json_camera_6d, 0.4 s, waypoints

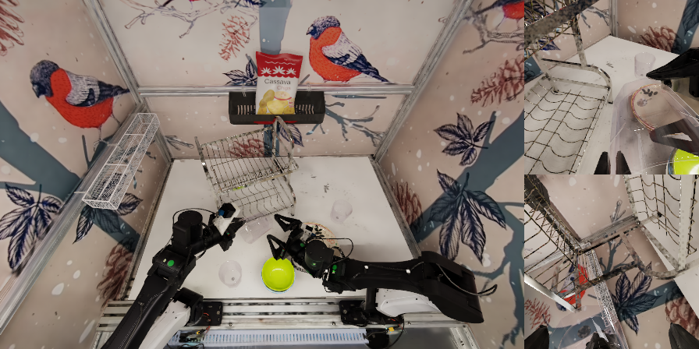R 40 179 734, -66 -51 55, -24 84 48, 90. L -67 151 698, 74 -24 62, 61 64 -47, 5. Camera 898, -1 -64 -77
{"right": {"position": [0.040, 0.179, 0.734], "rotation": [0.709, -0.186, 0.680, -0.243, 0.841, 0.484], "gripper": 0.090}, "left": {"position": [-0.067, 0.151, 0.698], "rotation": [0.283, -0.730, -0.622, 0.607, 0.638, -0.473], "gripper": 0.005}}

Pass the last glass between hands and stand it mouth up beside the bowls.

{"right": {"position": [0.108, 0.161, 0.744], "rotation": [0.727, -0.214, 0.652, -0.225, 0.823, 0.521], "gripper": 0.090}, "left": {"position": [-0.066, 0.183, 0.704], "rotation": [0.314, -0.901, -0.301, 0.697, 0.434, -0.572], "gripper": 0.000}}
